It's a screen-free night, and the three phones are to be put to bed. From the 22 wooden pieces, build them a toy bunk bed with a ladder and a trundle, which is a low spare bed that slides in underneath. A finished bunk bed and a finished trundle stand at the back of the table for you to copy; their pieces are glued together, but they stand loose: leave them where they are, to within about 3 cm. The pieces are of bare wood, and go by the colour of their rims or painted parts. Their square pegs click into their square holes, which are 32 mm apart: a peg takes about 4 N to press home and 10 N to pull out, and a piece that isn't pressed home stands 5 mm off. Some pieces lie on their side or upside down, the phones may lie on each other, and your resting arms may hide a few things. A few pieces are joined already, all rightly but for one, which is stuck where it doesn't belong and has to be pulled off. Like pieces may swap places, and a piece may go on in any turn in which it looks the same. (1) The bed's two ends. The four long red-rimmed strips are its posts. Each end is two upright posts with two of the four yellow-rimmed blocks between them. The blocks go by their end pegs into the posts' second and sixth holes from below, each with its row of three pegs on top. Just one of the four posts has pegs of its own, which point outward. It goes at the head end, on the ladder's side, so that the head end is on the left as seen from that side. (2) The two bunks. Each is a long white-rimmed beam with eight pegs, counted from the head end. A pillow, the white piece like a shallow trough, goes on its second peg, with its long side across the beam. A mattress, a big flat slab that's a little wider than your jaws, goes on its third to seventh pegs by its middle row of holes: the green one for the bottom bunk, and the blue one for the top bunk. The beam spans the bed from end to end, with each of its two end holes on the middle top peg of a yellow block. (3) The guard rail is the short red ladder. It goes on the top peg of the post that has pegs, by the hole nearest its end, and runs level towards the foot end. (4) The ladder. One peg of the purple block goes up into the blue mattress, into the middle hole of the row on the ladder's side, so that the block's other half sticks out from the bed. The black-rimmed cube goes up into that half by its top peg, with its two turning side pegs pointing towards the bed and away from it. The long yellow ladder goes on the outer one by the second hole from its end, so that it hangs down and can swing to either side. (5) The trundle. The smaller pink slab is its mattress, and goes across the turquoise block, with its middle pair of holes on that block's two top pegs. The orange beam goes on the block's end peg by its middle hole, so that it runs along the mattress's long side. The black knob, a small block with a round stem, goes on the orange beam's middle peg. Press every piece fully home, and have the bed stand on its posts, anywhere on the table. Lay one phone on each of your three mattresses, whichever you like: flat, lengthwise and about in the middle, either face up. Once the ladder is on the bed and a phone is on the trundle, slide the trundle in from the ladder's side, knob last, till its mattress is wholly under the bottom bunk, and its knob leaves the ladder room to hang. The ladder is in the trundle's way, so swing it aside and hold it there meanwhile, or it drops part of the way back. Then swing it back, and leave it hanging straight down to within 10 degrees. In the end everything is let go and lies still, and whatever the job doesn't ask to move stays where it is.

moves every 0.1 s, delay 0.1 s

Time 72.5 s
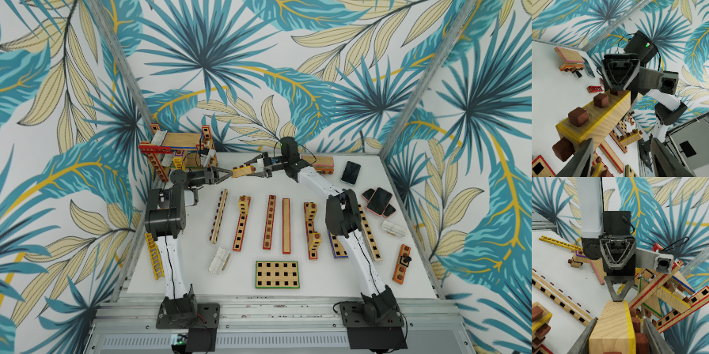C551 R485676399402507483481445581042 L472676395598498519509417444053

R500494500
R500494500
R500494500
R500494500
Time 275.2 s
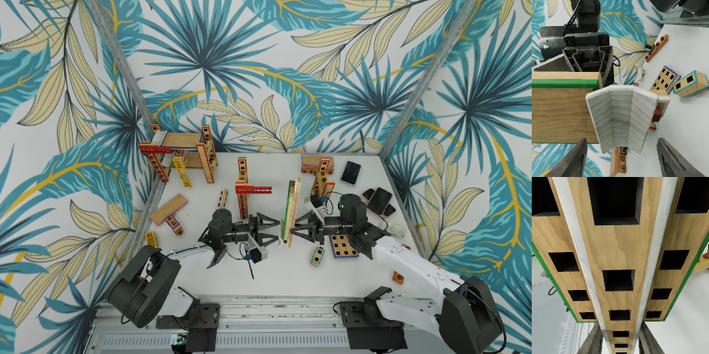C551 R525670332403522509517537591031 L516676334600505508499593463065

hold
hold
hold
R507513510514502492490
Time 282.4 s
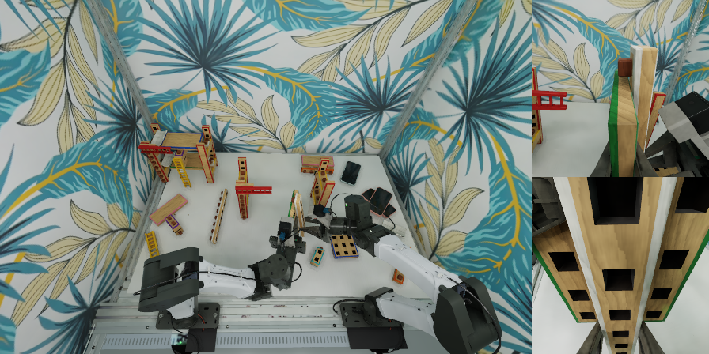C551 R536683341412540527526492596031 L525659336524493597595481475016

L500499499500500500485
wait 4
R500499500501501500523
R500499500501501500523
R500499501501501500521
R502503500 L498496500
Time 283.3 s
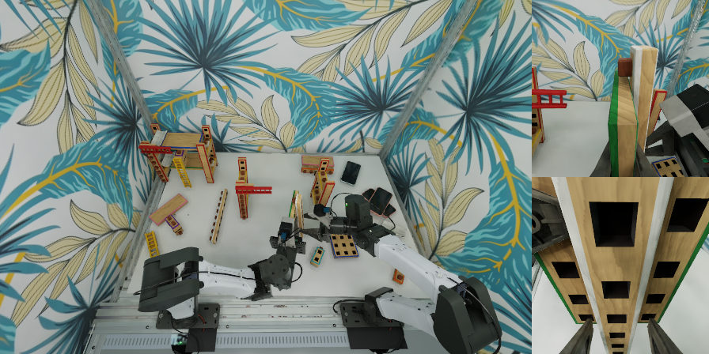C551 R536681342412538528526490596052 L526661336524494597596484475016

R502505499 L498494500501500497490
R501505498 L498494500501500496490
R501505498 L498494500501500496490
R502505499 L498495500501500497490
R502506499498501498500 L499496500
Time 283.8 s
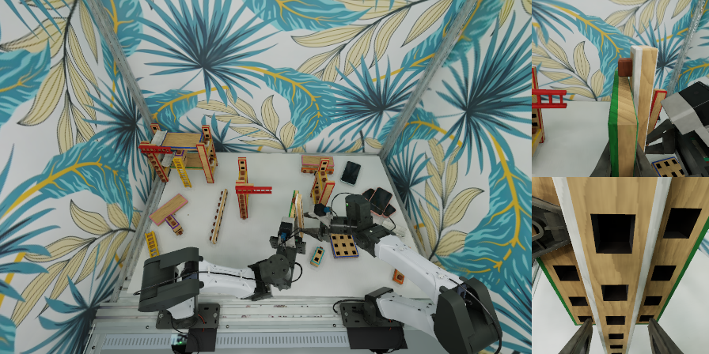C551 R536681342412538529527490596052 L526660336524493597595483475016

R501506498498500498500 L499497500
R501505498
R501503499
hold
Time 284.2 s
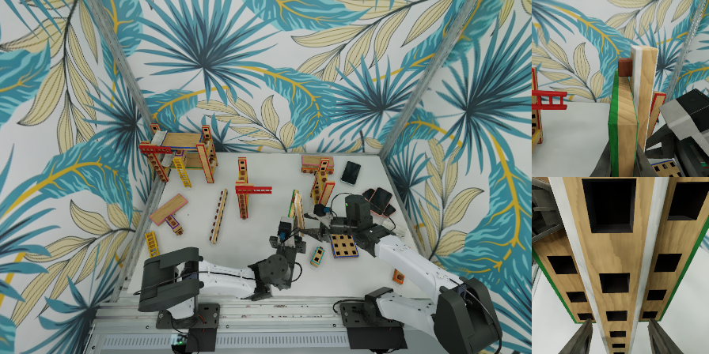C551 R536682342413540528527491596052 L525659336524493597595481475016

hold
hold
hold
hold
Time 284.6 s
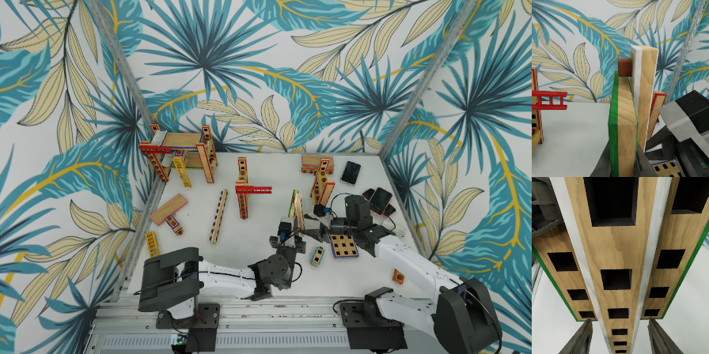C551 R536682342413540528527492596052 L525659336524493597595482475016

R511501488497496499500 L500501506504498514490
R524502475494492497500 L500501512508496528490
R533492476496494498500 L500504521509493536490
R535481481500496500500 L501508526509491539490
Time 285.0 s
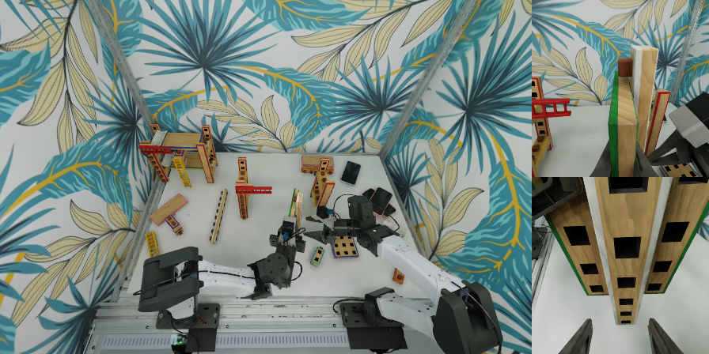C551 R543683339414544526526494596052 L524659339522491597598500478016

R540484503499501501500 L504511529509492541490
R546491522497507501500 L505512528509493541490
R552502534494509502500 L507511529509494541490
R553510536493508503500 L509511530509495540490
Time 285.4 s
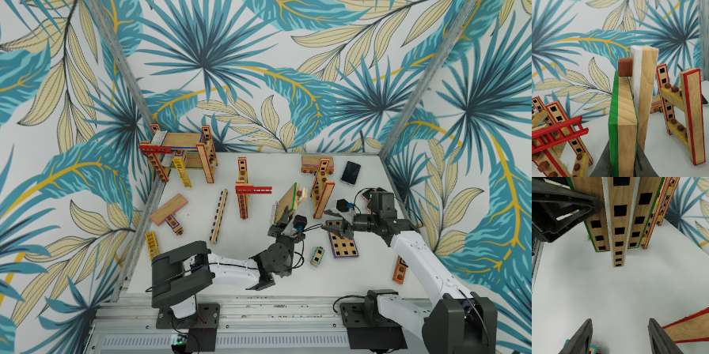C551 R559679347418545536536493593052 L523662348516491598591539489016

R557511538499507505500 L513513531508497538490
R560510541505506506500 L514514531508499537490
R556521536507504508500 L516515530507501535490
R548532531506502509500 L517516529507502533490
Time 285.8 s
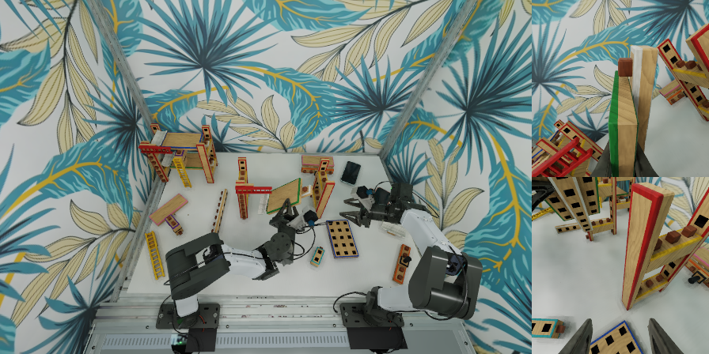C551 R582685362422543546549495587052 L525666358516489598571570496016

R536537519503501510500 L518517529507504531490
R528532513501501509500 L518519529507504531490
R515513507503500507500 L516521528507505529490
R505500504504499505500 L515521528507504527490
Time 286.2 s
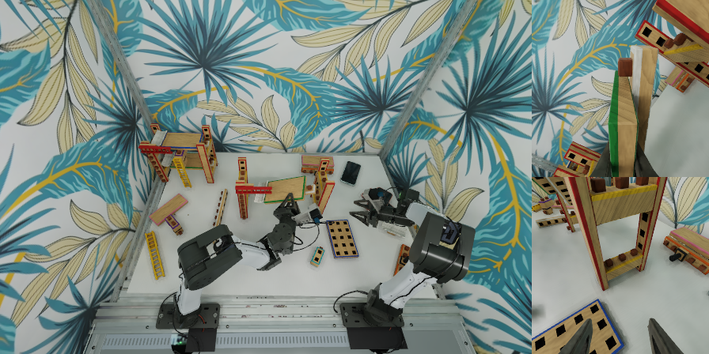C551 R594698367422539548552500585052 L529671367521490597546589500016

R498494501503498504500 L513519525507504524490
R497494500502499504500 L512518523507503522490
R497495500501499505500 L509517520506503519490
R497496498500499505500 L507516519506502517490
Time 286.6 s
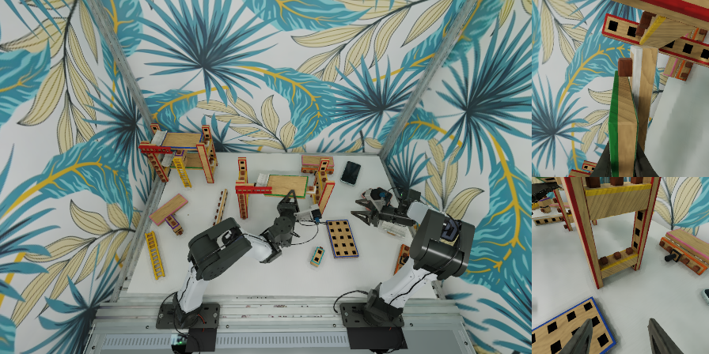C551 R594698368421538549552497586052 L532678374527491596523597503016

R497497498499499504500 L504515517506500515490
R498499498499500503500 L502514515506498513490
R499501499498500502500 L499515511505496511490
L497515508505493508490
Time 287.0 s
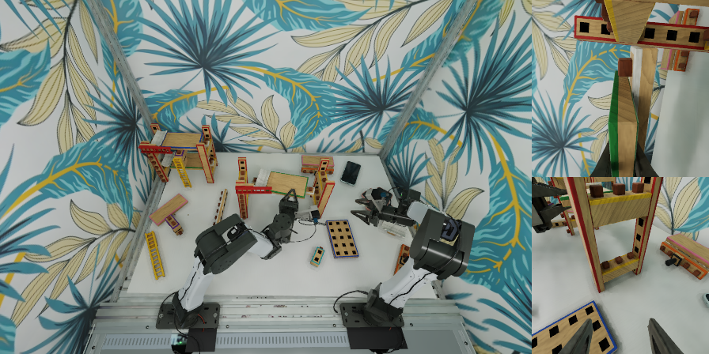C551 R593696368420535549551497586052 L532683378528491596507599507016

R500502499 L495516501504491506490
L494516495502489504490
L495518490500488503490
L500519486499489502490
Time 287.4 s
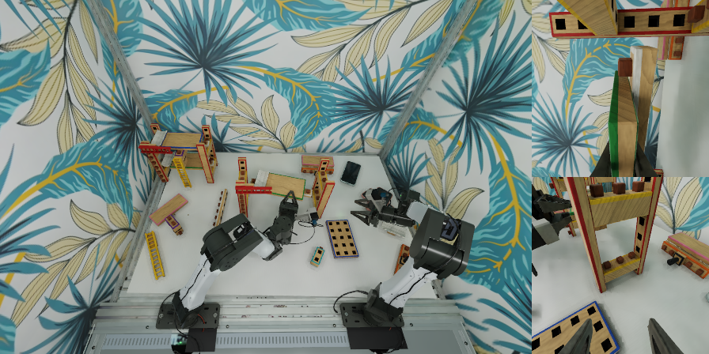C551 R593697367419535548551499586052 L531687378521491597499600509016

L507522488497490501490
L511524493496490501490
L513523501495490501490
L513525505494490502490
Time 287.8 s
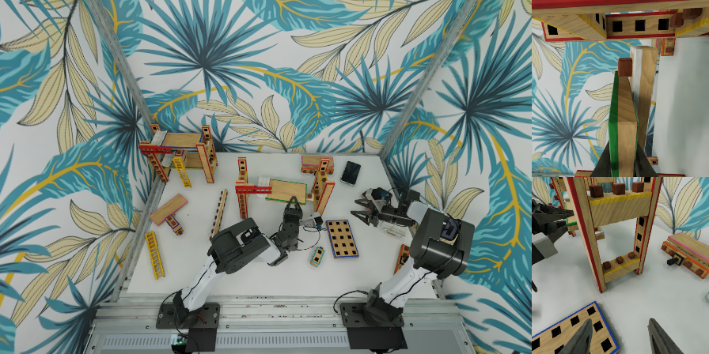C551 R593697368419535548551499586052 L535690374515493599498600508016

L514527509492489502490
L514528511492489503490
L519522512494491501490
L523516511496493499490
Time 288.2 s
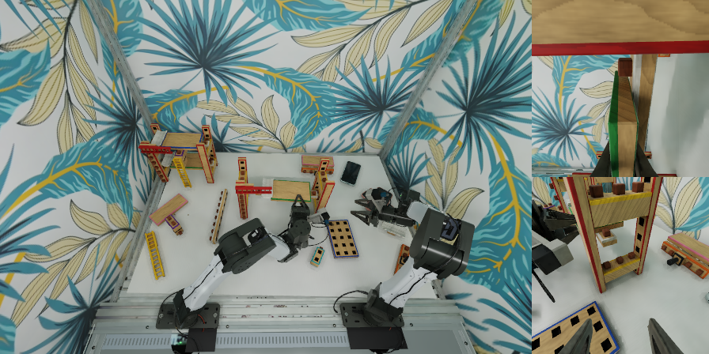C551 R593697368419535548551499586052 L541692379506496600499600504016

L517515506497495499490
L509516501497496501490
L502519498497497502490
L500519498497497502490
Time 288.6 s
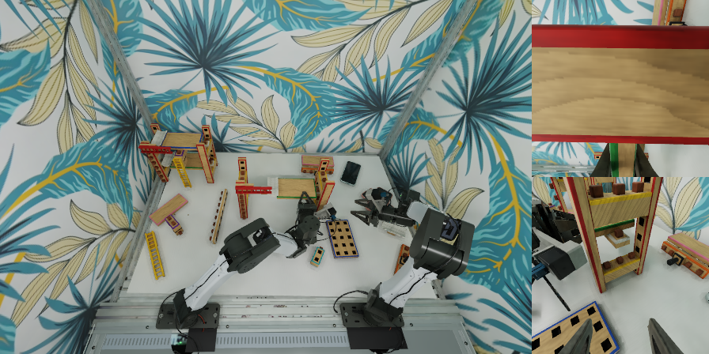C551 R593697368419535548551499586052 L545692381503497600501600503016

L501518498497498502490
L501517498498498501490
L502514498
L501509499
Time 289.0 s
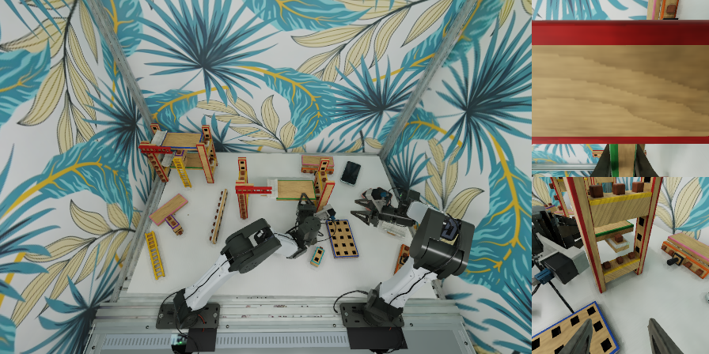C551 R593697368419535548551499586052 L545696380501499600499600501016

hold
L500497500
L500497500
L500497500
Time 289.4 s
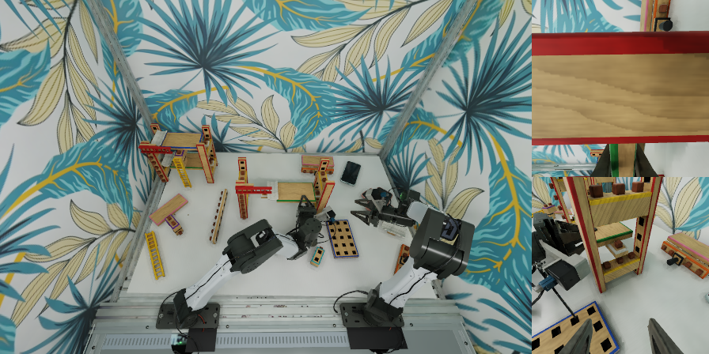C551 R593697368420535548551499586052 L545697380501499600499600501016

L500498500
L500498500
L500498500
L500498500
hold
L500498500
L502500500
L504502499501501499490
L506504499
L506506499
L505508499
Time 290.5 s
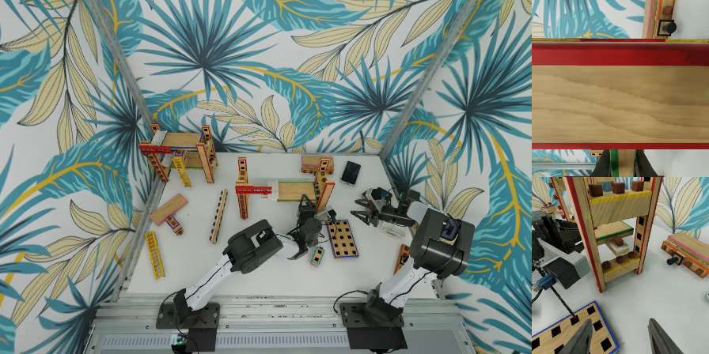C551 R593697368420535548551499586052 L546696380501498600501600502016

L503507499
L501505500
L501504500
L501504500
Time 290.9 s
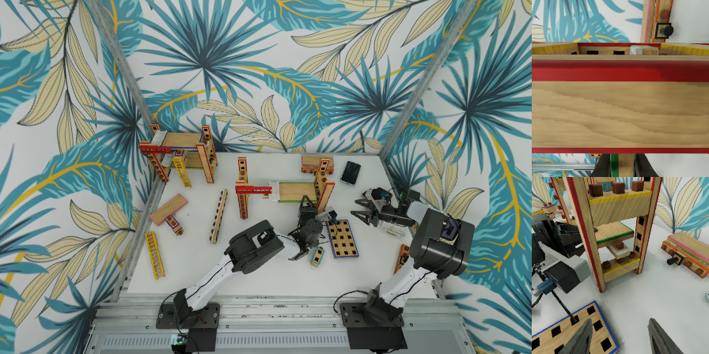C551 R593697368420535548551499586052 L547697380502498600501600502016

L501504500
L500504500
L500503500
hold
hold
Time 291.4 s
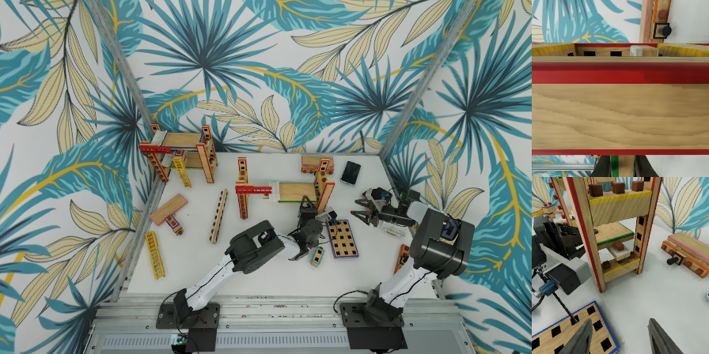C551 R593697368420535548551499586052 L547698380502498600500600502016

hold
L500501500
L500503499
L500503499
L500502499
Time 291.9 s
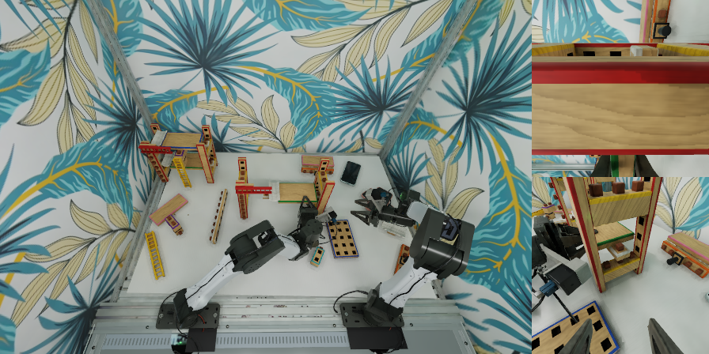C551 R593697368420535548551499586052 L547698380502498600500600502016

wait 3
L500502500
L500504500499501501490
L500506500
L500508500
L499508500
L499507500
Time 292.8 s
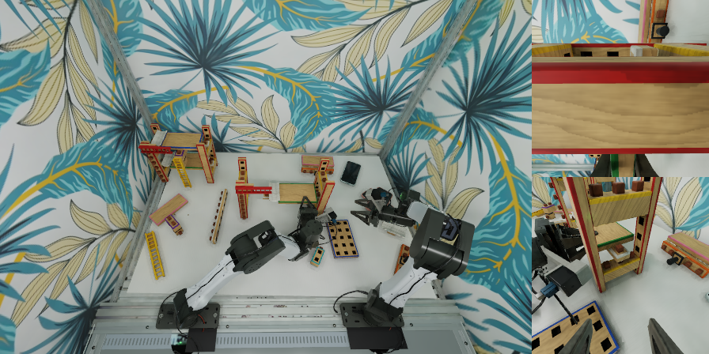C551 R593697368420535548551499586052 L547699380502498600500600502016

L499504500
L499503500
L499503500
L499503500
L499503500
L499503500
L499503500
L499503500
L499503500
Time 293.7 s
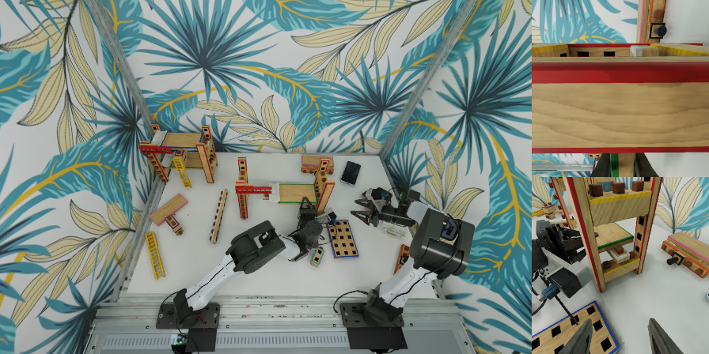C551 R593697368420535548551499586052 L547700380502499600500600501016

L500502500
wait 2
L499508500499500503490
L499515499497500505490
L498520499496500508490
L497523499495500510490
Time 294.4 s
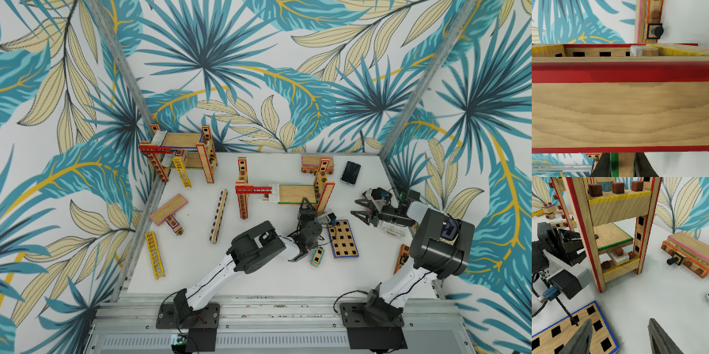C551 R593697368420535548551499586052 L547701380502499600500600501016

L497523499495500511490
L497522499495500511490
L499510499498500505490
L500498500500500500490
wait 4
L498512499498500505490
L496525498496500509490
L494534497494500514490
L492543497492500518490
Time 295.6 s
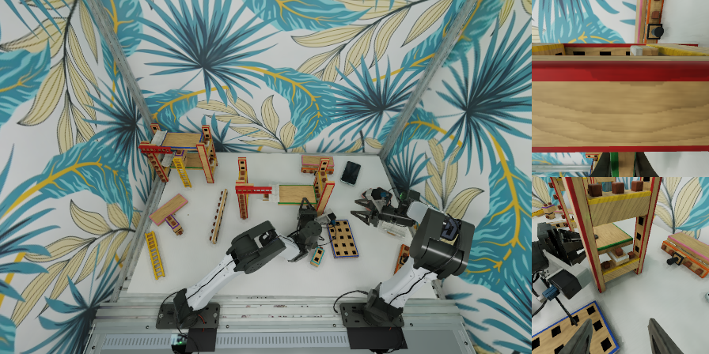C551 R593697368420535548551499586052 L546701379502499600501600501016

L492542497491500518490
L491549496490500522490
L490554496489500525490
L489557495488499527490
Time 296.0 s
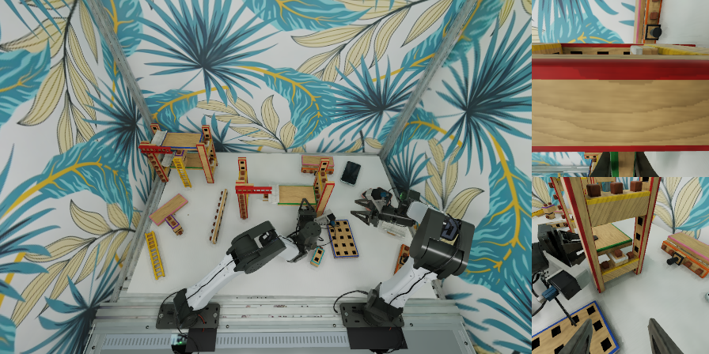C551 R593697368420535548551499586052 L546702379503499600501600501016

L489557495488499526490
L488560495487499528490
L488564495487499530490
L487566494486499531490
L486569494486499532490
L486572494485499534490
L486572494485499534490
L486571494485499534490
L486571494485499534490
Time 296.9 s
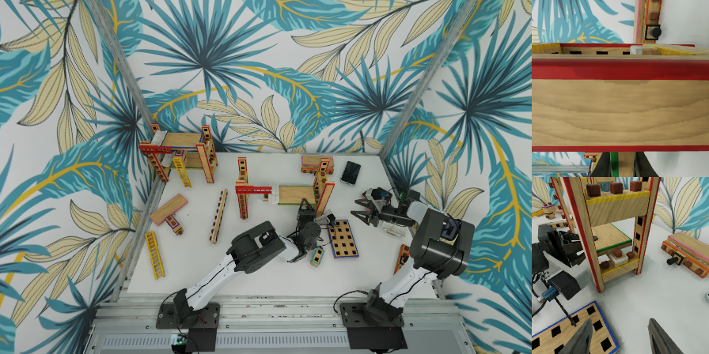C551 R593697368420535548551499586053 L546702379503499600501600501016

L486571494485499534490
L486571494485499534490
L486571494485499534490
L486571494485499534490
L486571494485499534490
L486571494485499534490
L486571494485499534490
L486571494485499534490
L486571494485499534490
L486571494485499534490
L500500500500500500490
hold
L500503500
L500504500
L500502501499499503490
L500501503499498503490
L500501503499498503490
L500501502499498503490
L500501503499498503490
L500501503499498503490
L500501503499498503490
L500501503499498503490
L500502502499499504490
L499504501499499504490
L500504500499500503490
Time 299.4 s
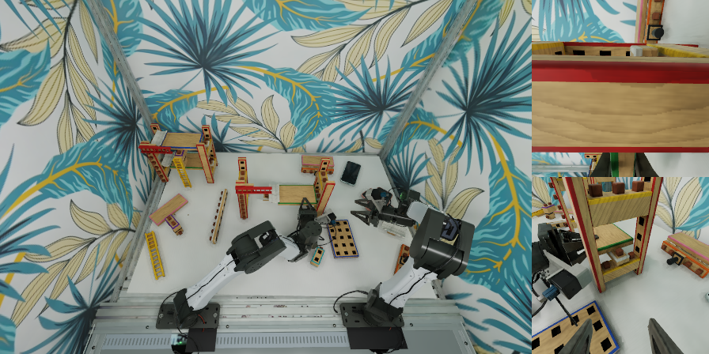C551 R593697368420535548551499586053 L547701380502499600502600501016

L500504500499500503490
L500504500
L500504500
L500504500
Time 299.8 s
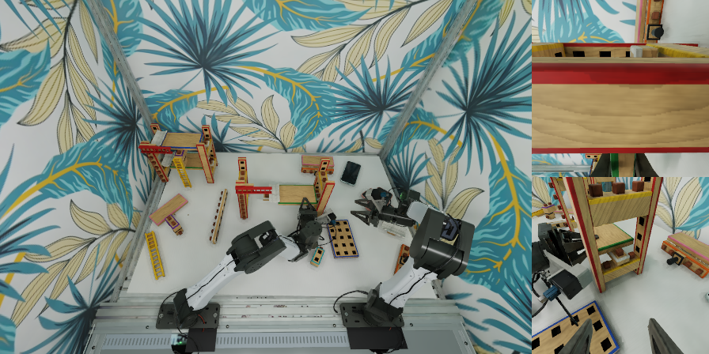C551 R593697368420535548551499586053 L547701380502499600501600501016

L500504500
L500504500
L499503500
L499502500
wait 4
L498514499497500507490
L496528498495500511490
L494536497493500515490
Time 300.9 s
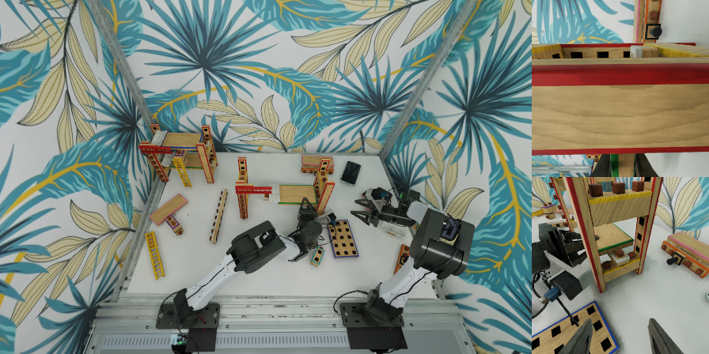C551 R593697368420535548551499586053 L547702380502500600499600501016

L492544495492500518490
L491551495490500521490
L489557494489500524490
L488561493488500526490
L488561493488500527490
L488565493487500528490
L487568493486500530490
L486571492485500531490
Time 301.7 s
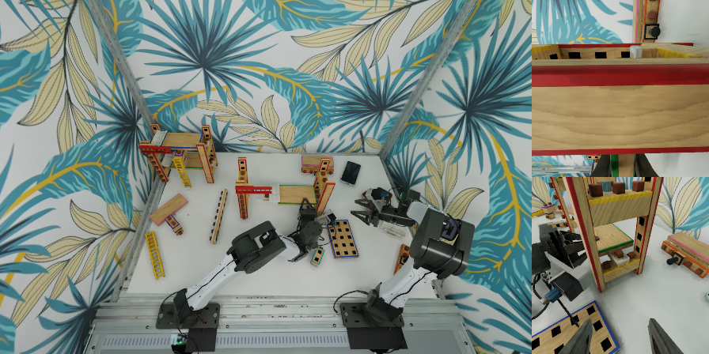C551 R593697368420535548551499586053 L547702380502499600499600501016

L486571492485500531490
L486570492486500531490
L486570492486500531490
L487570492485500531490
L487570492485500531490
L487570492485500531490
L487570492485500531490
L486570493485500531490
L486570493485500531490
L487570492485500531490
L487570492485500531490
L487570492485500531490
L487570492485500531490
L500500500500500500490
hold
L500503500
L500504500
L500502500
L500500500500500500490
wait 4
L502493500499501501490
L504486499
L502477500
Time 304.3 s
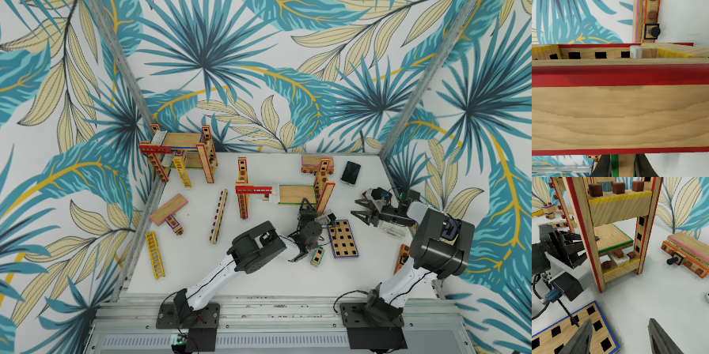C551 R593697368420535548551499586053 L547702380502500600499600501016

L498469501501500499490
L491468502502500497490
L485467501503500495490
L479468501504500493490
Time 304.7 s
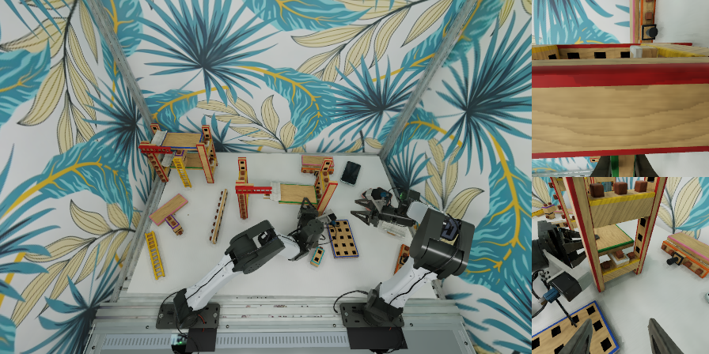C551 R593697368420535548551499586053 L547700379504502600493600498016

L474468502504499491490
L468472503505498490490
L464475504505497490490
L463476505506496490490
